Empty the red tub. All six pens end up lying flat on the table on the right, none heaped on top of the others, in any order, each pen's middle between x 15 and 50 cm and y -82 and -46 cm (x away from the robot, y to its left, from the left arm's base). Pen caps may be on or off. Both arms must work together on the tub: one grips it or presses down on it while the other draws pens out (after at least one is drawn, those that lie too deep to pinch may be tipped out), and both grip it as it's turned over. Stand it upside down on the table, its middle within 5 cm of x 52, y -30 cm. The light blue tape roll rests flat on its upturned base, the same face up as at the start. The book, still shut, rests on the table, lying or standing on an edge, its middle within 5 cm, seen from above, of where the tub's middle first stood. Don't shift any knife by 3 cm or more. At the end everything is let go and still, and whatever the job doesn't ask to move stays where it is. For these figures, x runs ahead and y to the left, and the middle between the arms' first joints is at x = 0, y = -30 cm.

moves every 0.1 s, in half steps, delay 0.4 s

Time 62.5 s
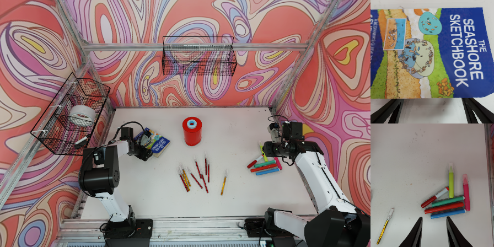C550 R599677357498586551600500503034 L445717379529586541583499445084

L515506529
L497508504
L493508493
L493508493
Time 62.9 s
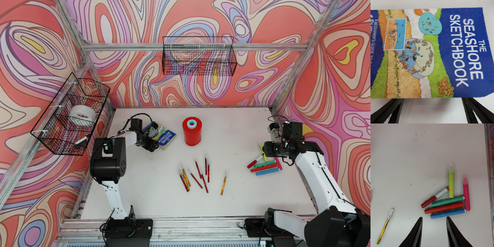C550 R599677357498586551600500503034 L452717392530586541582499443084

L508494510
L519482526
L514462501502484502500
L506450471502472502500
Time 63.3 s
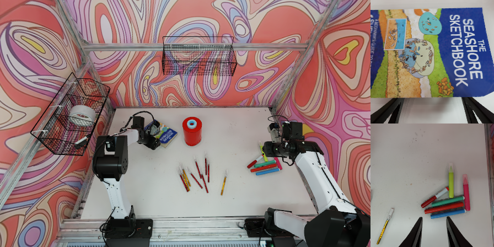C550 R599677357498586551600500503034 L454717394530586541582499442084

L495444432502462502500
L483428419504456503500
L477422418506452503500
L476432416504452503500
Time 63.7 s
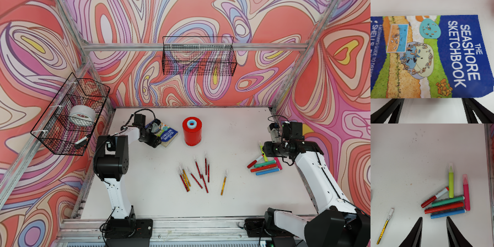C550 R599677357498586551600500503034 L456714395529587540583498444084

L479462439502464502500
L483490464499474504500
L486508487497484504500
L490516490497488504500
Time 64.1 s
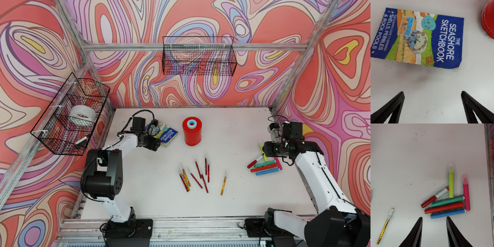C550 R599677357498586551600500503034 L455702383522586547591499459084

L491512492497492504500
L493512495499494504500
L494506497
hold
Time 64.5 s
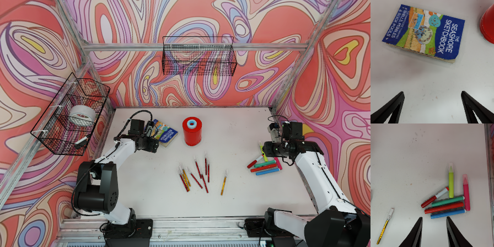C550 R599677357498586551600500503034 L454697378517585549595499469084

L499496504
L500492508
L500492508
L501492504
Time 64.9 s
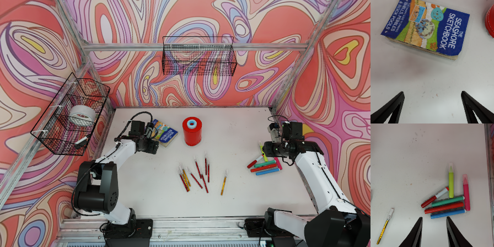C550 R599677357498586551600500503034 L453700376515587547596499472084

L502494502
L502496502
hold
hold
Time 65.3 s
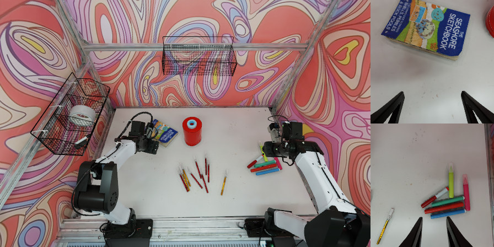C550 R599677357498586551600500503034 L453700376515586548596499472084

hold
hold
hold
hold
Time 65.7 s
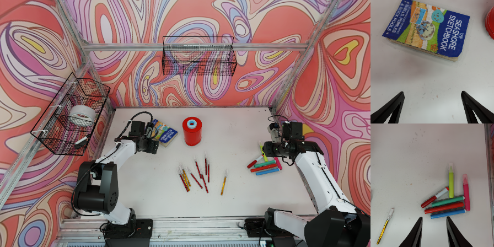C550 R599677357498586551600500503034 L453699377515586549596500472084

hold
hold
hold
hold
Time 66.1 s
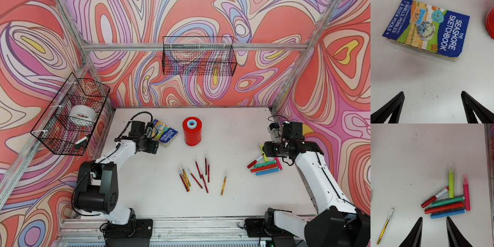C550 R599677357498586551600500503034 L453699377515586549596500472084

hold
hold
hold
hold
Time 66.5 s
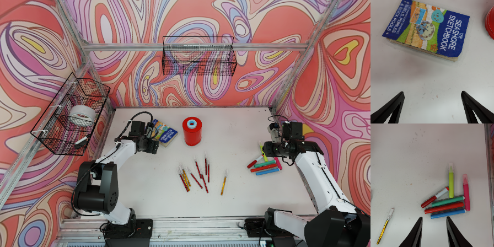C550 R599677357498586551600500503034 L453699377515586549596500472084

done
